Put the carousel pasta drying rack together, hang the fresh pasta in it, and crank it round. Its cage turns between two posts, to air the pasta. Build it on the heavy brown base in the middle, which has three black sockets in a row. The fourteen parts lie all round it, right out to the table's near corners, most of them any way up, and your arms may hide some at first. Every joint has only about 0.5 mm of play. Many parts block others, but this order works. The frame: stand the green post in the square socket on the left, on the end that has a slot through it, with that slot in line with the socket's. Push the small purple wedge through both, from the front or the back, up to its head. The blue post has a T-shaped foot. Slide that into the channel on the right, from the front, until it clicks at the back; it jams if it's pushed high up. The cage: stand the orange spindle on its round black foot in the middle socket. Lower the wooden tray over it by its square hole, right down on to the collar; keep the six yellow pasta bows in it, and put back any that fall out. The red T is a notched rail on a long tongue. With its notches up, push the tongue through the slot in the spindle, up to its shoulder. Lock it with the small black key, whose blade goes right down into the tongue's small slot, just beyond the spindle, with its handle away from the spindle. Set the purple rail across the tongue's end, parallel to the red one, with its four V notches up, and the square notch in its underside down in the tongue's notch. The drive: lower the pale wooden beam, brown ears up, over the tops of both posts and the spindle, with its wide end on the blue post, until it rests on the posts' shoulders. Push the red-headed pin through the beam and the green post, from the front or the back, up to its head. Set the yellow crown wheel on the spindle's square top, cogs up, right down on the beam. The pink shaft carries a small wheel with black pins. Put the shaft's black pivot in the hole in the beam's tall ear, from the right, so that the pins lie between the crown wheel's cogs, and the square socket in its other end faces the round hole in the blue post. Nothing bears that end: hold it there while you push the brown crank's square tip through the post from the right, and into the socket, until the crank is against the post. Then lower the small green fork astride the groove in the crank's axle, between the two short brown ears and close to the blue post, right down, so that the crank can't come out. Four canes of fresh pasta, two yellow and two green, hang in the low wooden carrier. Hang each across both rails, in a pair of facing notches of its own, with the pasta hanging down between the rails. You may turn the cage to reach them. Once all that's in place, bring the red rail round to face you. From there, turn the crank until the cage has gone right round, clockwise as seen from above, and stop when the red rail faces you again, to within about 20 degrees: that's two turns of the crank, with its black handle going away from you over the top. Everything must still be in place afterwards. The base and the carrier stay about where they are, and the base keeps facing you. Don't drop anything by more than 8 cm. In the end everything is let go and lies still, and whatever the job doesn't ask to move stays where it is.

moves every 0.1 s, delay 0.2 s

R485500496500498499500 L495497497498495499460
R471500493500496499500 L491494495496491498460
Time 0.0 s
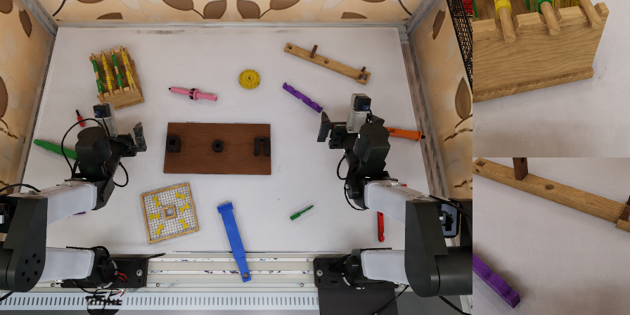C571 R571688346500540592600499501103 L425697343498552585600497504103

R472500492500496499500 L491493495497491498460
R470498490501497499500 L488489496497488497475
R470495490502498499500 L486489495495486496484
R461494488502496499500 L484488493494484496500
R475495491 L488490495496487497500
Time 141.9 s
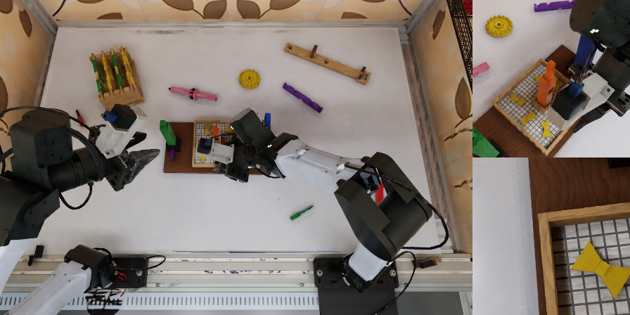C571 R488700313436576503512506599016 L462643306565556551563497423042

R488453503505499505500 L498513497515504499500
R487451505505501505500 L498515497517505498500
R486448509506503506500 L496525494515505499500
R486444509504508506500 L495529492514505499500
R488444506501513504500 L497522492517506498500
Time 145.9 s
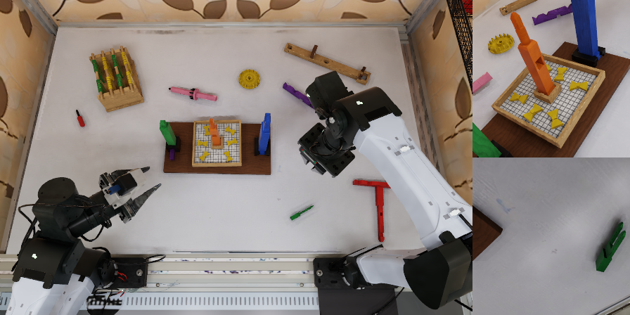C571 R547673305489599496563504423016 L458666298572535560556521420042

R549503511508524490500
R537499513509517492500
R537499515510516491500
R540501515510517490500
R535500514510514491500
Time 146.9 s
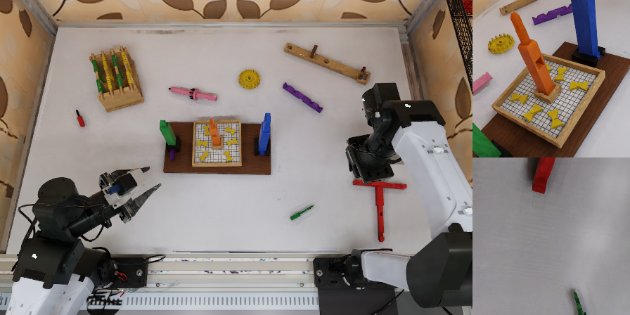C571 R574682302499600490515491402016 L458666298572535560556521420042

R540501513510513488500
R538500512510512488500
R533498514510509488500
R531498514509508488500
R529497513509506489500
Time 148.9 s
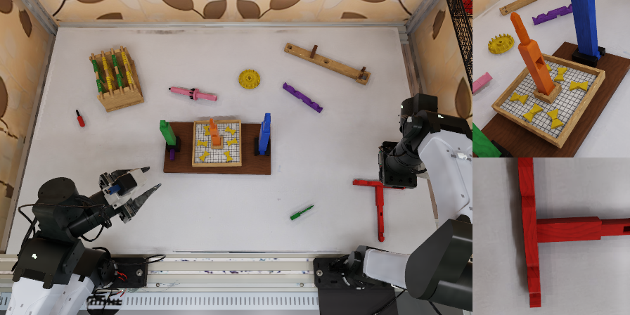C571 R593688302510599493486495401016 L458666298572535560556521420042

R503495505503499498500
R501495503
R500496502
R499497501
hold
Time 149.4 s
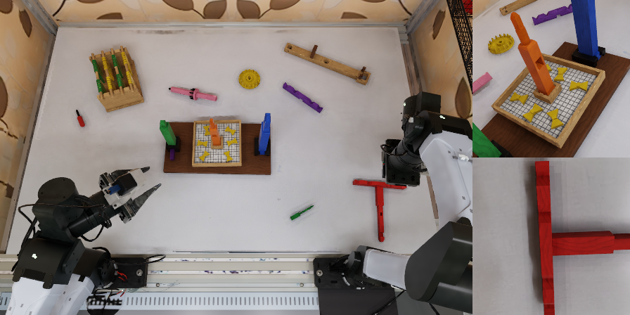C571 R595687304514599497486499401016 L458666298572535560556521420042

hold
hold
hold
R494511500500499504512
R488521501501498508512
R482534501502498512506
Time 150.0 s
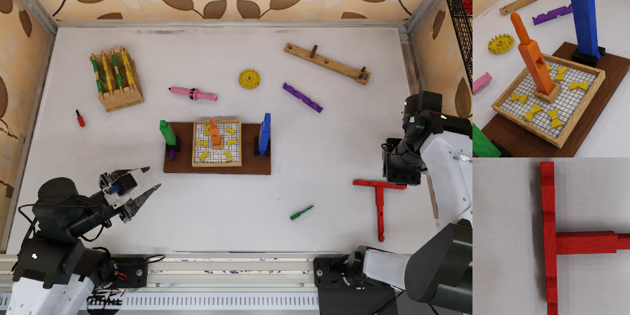C571 R595686304514599497486499401021 L458666298572535560556521420042

R478542500501497514500
R481536502501498512500
R485534505502498510500
R489532505502499508500
R491529502500499506500
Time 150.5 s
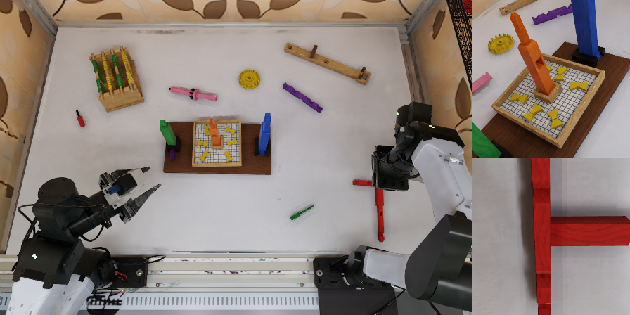C571 R589697304503600500489500401027 L458666298572535560556521420042

R493526501500499504500
R494523501500499503500
R494522499499500503500
R495521498498500503500
R495520497498500503500
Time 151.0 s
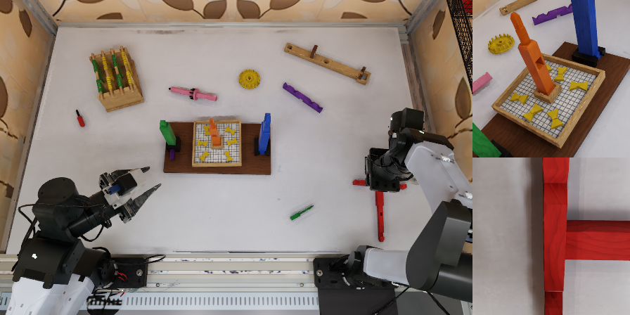C571 R588704305500600502490502400027 L458666298572535560556521420042

R495519496498500503500
R495517495498500503500
R495516495498500503500
R495517495497500503500
R495515494497500502500
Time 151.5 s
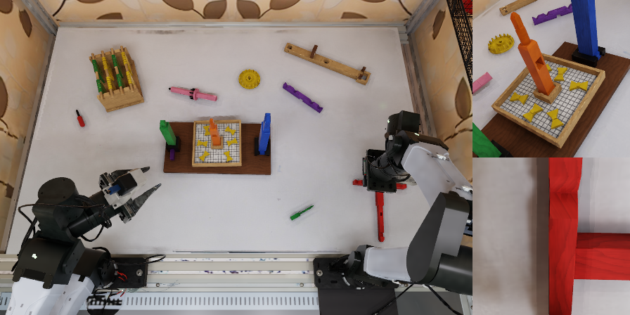C571 R588707306500600502490502401027 L458666298572535560556521420042

R495514494497500502500
R495511493497500502500
R495510493497500502500
R495510493497500503500
R495510493497500502500
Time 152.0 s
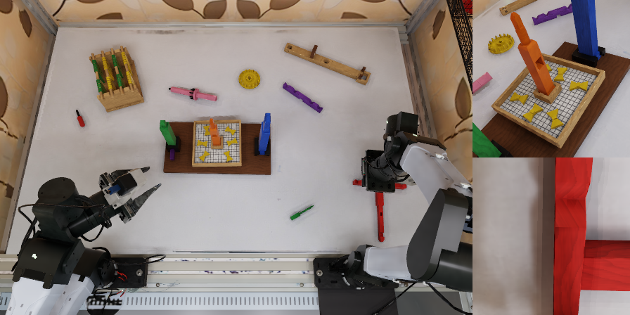C571 R588708306500600503490503401027 L458666298572535560556521420042

R495509494497500502500
R496506496
R497502499
hold
hold
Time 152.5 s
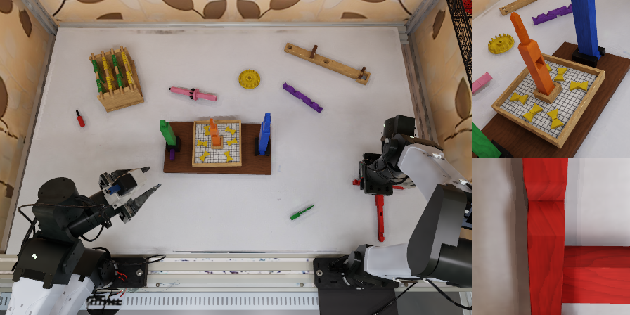C571 R587711304498600500491500400027 L458666298572535560556521420042

hold
hold
R500500499500501500472
R500500500500501500472
R501500500500501500490
R500500500500500500491
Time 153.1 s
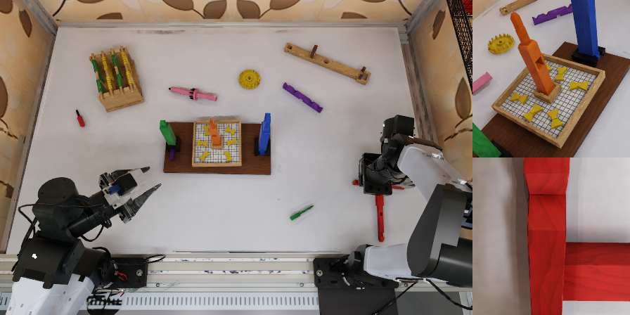C571 R587711304498600500490500400010 L458666298572535560556521420042

R500500499500500500491
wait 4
R500490500 L498503503503500503500
R499481500 L495506507505500505500
R494471498499495501491 L493508510506499507500
R490462499500491502491 L493508511507499508500
R482461497500483503491 L497504508506501506500
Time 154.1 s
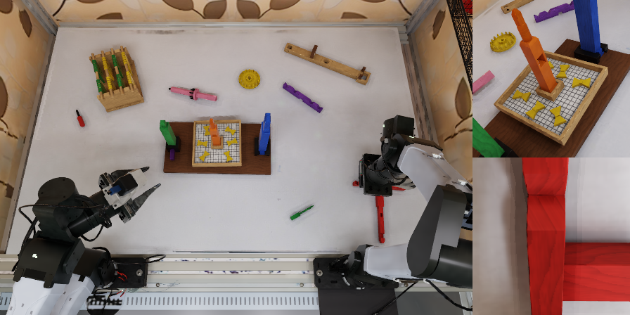C571 R586709303497600498490498400010 L457668299570537561556524421042

R475465490498478504491 L498500507505500504500
R470470485497473505491 L498498506504500502500
R470471484496472505491 L499498505504500501500
R471472485497471505491 L499498505503499501500
R472472487498471505491 L500498504
